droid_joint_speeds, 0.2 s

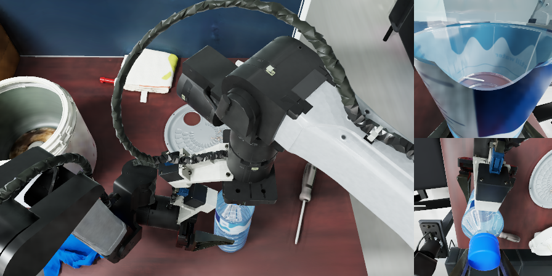R joints 45 96 102 -94 0 -45, 205 -54 219, 2 1 -100, 100 0 2, 31. L joints -32 111 25 67 64 15, 202 -43 75, -12 -98 -14, -99 12 3, 62. Camera -5 2 700, 53 -1 -85, 0 -100 1

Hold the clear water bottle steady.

[0.02, -0.02, -0.02, 0.01, -0.01, 1.74, 0.74, 0.00, 0.00, 0.00, 0.00, 0.00, 0.00, 0.51]
